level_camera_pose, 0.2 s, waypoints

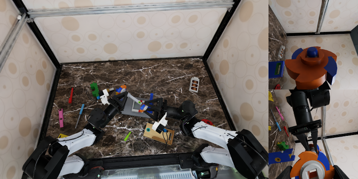R 57 685 339, -98 -7 19, 9 -99 11, 61. L -44 684 409, 63 -12 77, -8 -99 -9, 19. Camera 927, 0 84 54, 100 0 0
R514671335402493519509401511061 L489671352563488577492401491019

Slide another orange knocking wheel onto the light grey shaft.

R514671335402493517509401512021 L489671352563488577492401491000
